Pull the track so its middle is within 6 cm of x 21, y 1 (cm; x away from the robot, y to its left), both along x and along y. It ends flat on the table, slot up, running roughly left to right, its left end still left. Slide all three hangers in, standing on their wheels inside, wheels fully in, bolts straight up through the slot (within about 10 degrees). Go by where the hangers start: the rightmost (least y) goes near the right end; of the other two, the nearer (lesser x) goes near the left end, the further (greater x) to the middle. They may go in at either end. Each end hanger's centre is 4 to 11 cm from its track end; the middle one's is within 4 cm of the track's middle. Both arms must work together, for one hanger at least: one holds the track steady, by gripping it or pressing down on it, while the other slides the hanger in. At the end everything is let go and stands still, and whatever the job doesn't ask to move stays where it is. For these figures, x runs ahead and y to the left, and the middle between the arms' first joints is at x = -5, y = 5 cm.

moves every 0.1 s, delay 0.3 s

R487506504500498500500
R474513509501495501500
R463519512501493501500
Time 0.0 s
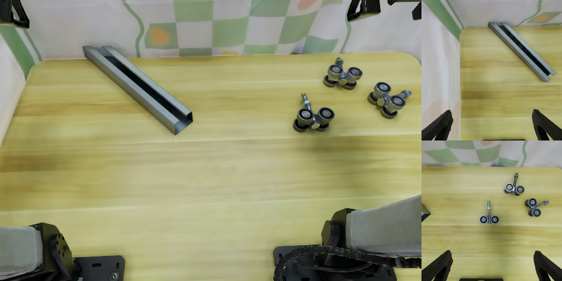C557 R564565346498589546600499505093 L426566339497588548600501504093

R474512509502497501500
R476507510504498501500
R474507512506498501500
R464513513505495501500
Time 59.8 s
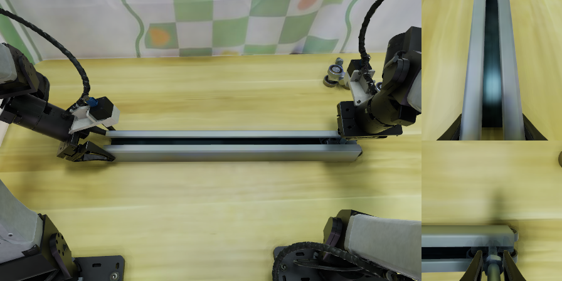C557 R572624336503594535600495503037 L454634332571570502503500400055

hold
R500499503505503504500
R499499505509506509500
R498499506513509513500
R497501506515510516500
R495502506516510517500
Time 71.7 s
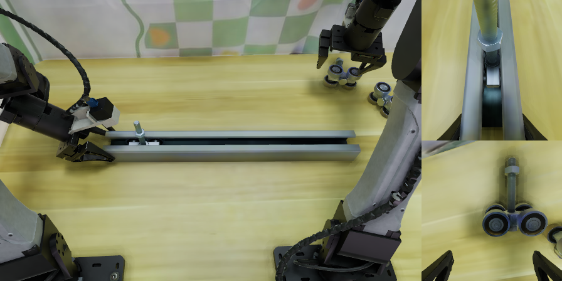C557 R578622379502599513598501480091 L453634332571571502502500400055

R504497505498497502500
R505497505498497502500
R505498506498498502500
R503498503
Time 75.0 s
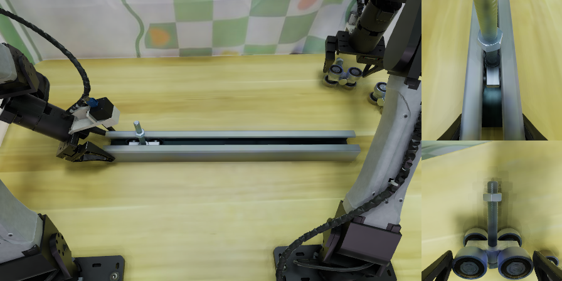C557 R586631385502600508599499483091 L453634332571571502502500400055

R499507497
R499507497
R499505497
R499503499
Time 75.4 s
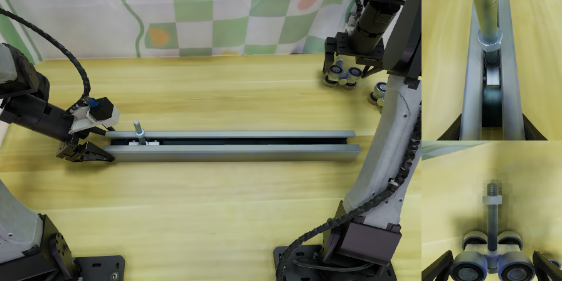C557 R586632385502600508599499483091 L453634332571571502502500400055

hold
hold
hold
hold
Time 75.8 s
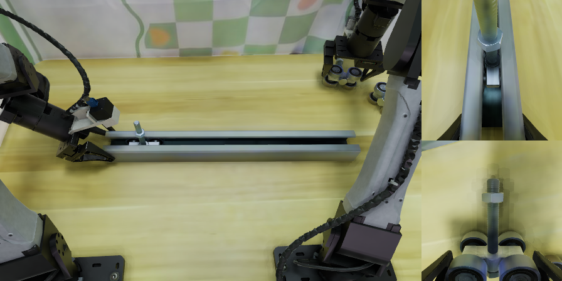C557 R586633384502600507599499483091 L453634332571571502502500400055

hold
R500500499500500500493
R500500499500500500493
R500500500500500500486
R500499501500500499486
R501498501500500499486
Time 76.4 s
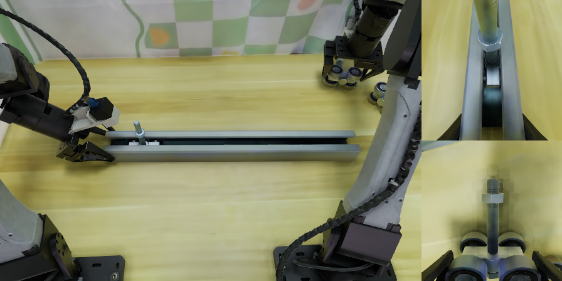C557 R585634384502600507599500483087 L453634332571571502502500400055

R501498501501500499486
R502498501501500499493
R502498501500500499493
R499488495500499500493
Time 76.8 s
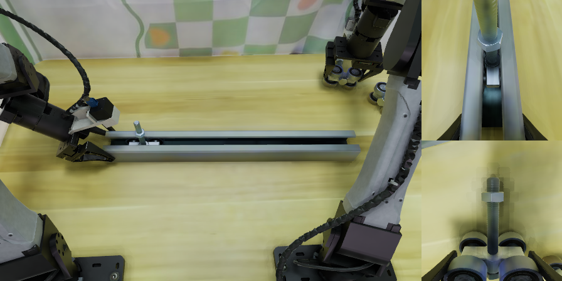C557 R585634384502600507599499483080 L453634332571571502502500400055

R495478490500497500490
R488479478500493500490
R482480466501489499490
R477480460502486499490
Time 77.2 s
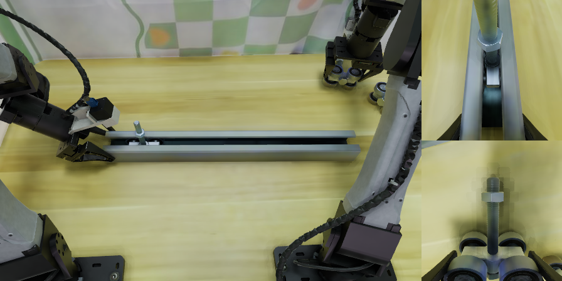C557 R585634384502600507599500484080 L453634332571571502502500400055

R476480465504484499490
R478482477507485499490
R481484483508486499490
R487488493509490499490
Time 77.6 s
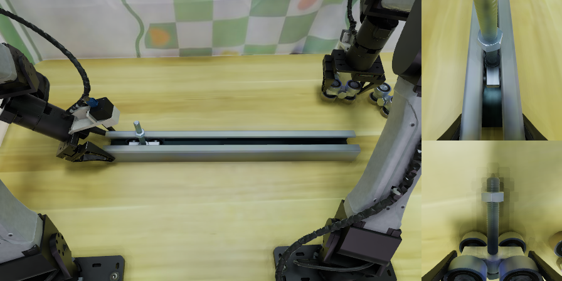C557 R581634370500600501600500492080 L453634332571571502502500400055

R491492500508493500490
R494495507508495500490
R496498508506497500490
R496498505505497500514
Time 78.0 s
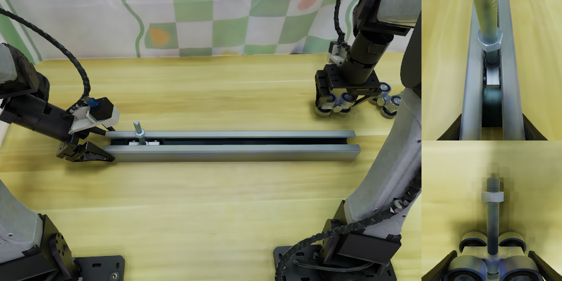C557 R576634362500600502600500504080 L453634332571571502502500400055

R496498503503498500513
R496497501502498500510
R496494502
R496494502
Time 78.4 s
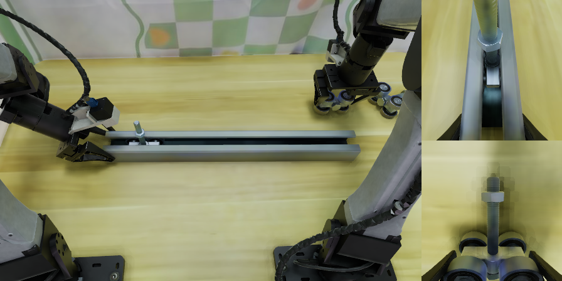C557 R575634363500600506600499506086 L453634332571571502502500400055

R496494502
R497482500
R498469499
R498465509498500499494
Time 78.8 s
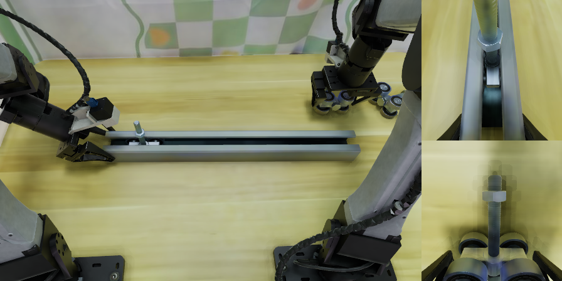C557 R575635363500600506600499507091 L453634332571571502502500400055

R498466521494500498494
R497478524491500498486
R497497513486502499488
R499509498483503499492
